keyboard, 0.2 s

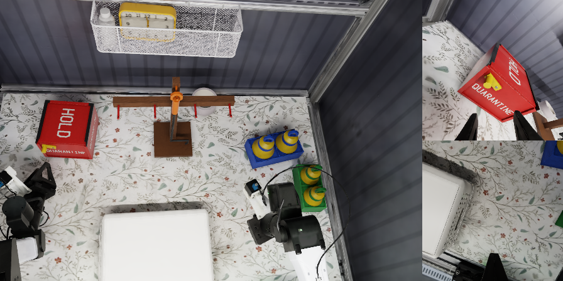R 240 986 234, -17 94 29, 88 1 47, 0. L -371 1098 396, -2 21 98, 72 -68 16, 42. Camera 1205, 11 90 43, 99 -12 0

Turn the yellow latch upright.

L> s1
